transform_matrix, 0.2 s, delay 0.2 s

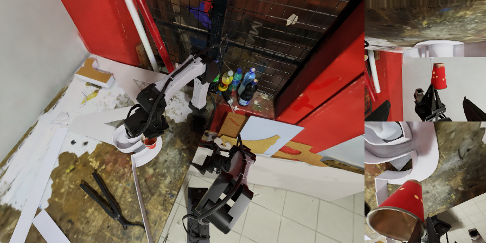R 199 -48 176, 5 7 -100, -87 -48 -8, 6. L 21 11 125, 84 -39 -38, 43 90 1, 92. Camera 78 230 895, 1 -44 -90, -100 -3 0
right matrix: 0.483 -0.874 0.047 0.199 -0.875 -0.479 0.072 -0.048 -0.041 -0.076 -0.996 0.176; gripper: 0.006
left matrix: -0.339 0.428 0.838 0.021 0.169 0.904 -0.393 0.011 -0.926 0.008 -0.378 0.125; gripper: 0.092

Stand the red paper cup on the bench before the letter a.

right matrix: 0.726 -0.687 0.010 0.148 -0.685 -0.723 0.091 0.068 -0.055 -0.073 -0.996 0.157; gripper: 0.000
left matrix: -0.338 0.428 0.838 0.021 0.170 0.904 -0.393 0.011 -0.926 0.009 -0.379 0.125
